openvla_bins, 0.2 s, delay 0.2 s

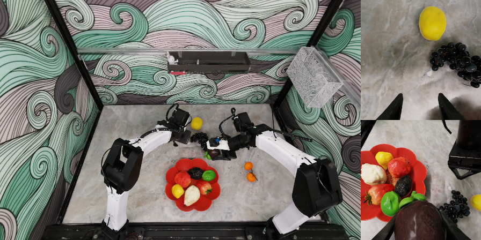R 145 145 829, -71 42 56, -13 -86 49, 56. L 9 83 958, 21 18 96, 92 28 -26, 53. Camera 883, 0 -64 -76

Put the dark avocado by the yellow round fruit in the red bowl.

127 148 115 127 126 125 44 143 118 141 134 125 114 146
